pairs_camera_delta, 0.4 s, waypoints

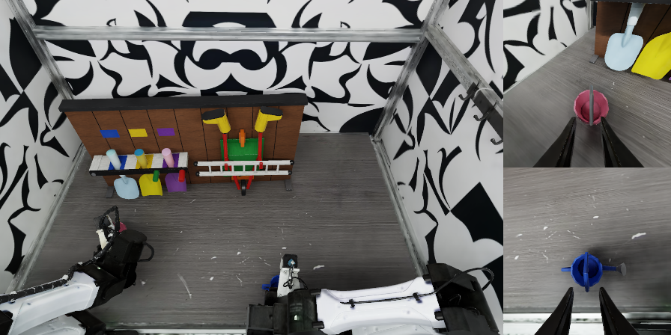R 75 319 763, -5 7 100, 99 10 5, 37. L -384 202 861, -47 -27 84, 85 -38 35, 36. Camera 870, 2 -63 -78

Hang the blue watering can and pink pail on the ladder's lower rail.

R: position x=-1 y=+1 z=+3 rotation rx=+0.0 ry=-0.4 rz=-0.4 | L: position x=+3 y=+0 z=+3 rotation rx=+0.0 ry=+1.7 rz=+0.6 grip=-1
